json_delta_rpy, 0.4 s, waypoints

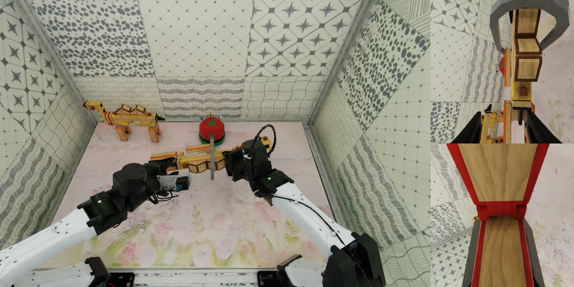R 354 -106 226, 71 50 -50, -51 -13 -85, 31. L 290 67 267, 80 -49 -34, -47 -16 -87, 49. Camera -107 -68 869, 63 0 -77, -1 -100 0

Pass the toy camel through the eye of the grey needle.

{"right": {"position": {"x": 4.3, "y": -8.1, "z": 22.0}, "rotation": {"roll": 3.0, "pitch": -5.6, "yaw": 0.8}, "grip": 0.00}, "left": {"position": {"x": -10.8, "y": 9.8, "z": -24.1}, "rotation": {"roll": 5.8, "pitch": 5.3, "yaw": 0.0}}}
